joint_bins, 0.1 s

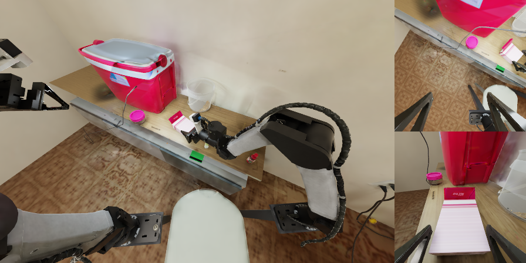R joints 46 135 64 59 -1 0, 404 105 47, 68 71 -20, 72 -69 0, 92. L joints 40 90 109 -87 18 36, 281 476 306, 48 0 -88, 0 -100 0, 93. Camera 38 92 511, 58 -5 -81, -5 -100 3

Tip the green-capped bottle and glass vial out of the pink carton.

128 127 126 129 128 128 254 128 128 128 128 128 128 255
